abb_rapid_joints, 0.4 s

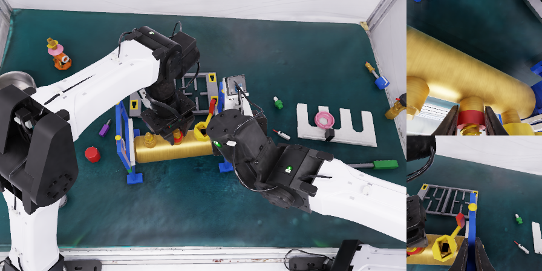R joints 56 79 53 -14 40 24, 299 -61 194, 86 12 -50, 16 -99 4, 9. L joints -35 121 103 -77 15 -72, 294 48 100, -20 -17 -96, 61 -79 2, 28. Camera -14 21 724, 44 -5 -90, -2 -100 5
T_ROB_R: MoveAbsJ [55.8,79.1,52.8,-14.4,39.7,23.9], vmax, fine, tool0;
T_ROB_R: g_MoveTo 8.8;
T_ROB_L: MoveAbsJ [-35.0,120.6,103.1,-76.8,14.8,-71.8], vmax, fine, tool0;
T_ROB_L: g_MoveTo 28.4;

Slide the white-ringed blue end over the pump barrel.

T_ROB_R: MoveAbsJ [55.6,79.1,51.3,-12.3,39.1,23.8], vmax, fine, tool0;
T_ROB_R: g_MoveTo 0.0;
T_ROB_L: MoveAbsJ [-35.0,121.0,101.7,-75.1,14.9,-72.2], vmax, fine, tool0;
T_ROB_L: g_MoveTo 0.0;
